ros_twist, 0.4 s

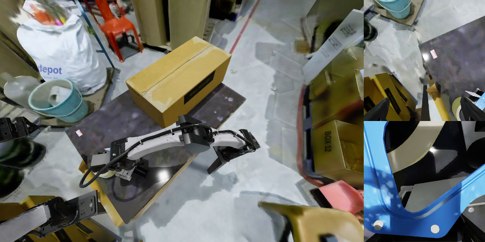R 95 125 27, 11 14 -99, 77 -64 -1, 76. L 279 409 262, 48 0 -88, 0 -100 0, 91. Camera -109 -49 700, 46 -17 -87, -35 -94 0

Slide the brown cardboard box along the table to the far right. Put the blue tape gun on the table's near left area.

right_twist: {linear: {x: -0.005, y: -0.030, z: 0.041}, angular: {x: -0.16, y: 0.04, z: -0.01}}
right_gripper: {position: 0.076}
left_twist: {linear: {x: 0.000, y: -0.001, z: 0.000}, angular: {x: 0.00, y: 0.00, z: -0.01}}
left_gripper: {position: 0.091}
